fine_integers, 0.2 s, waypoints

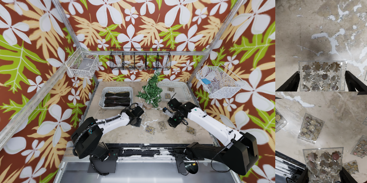R 195 -207 113, 2 0 -100, 64 -77 1, 52. L 228 95 48, 26 -7 -96, -26 -96 0, 75. Camera -47 67 800, 63 0 -78, 0 -100 0
19472,-20733,11335,29457,10734,321,5215,22824,9487,4796,30522,-4095,4180,7463

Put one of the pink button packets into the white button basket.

23036,-22767,11371,29697,10085,-108,3530,22922,8054,1678,30712,-3759,4294,3457
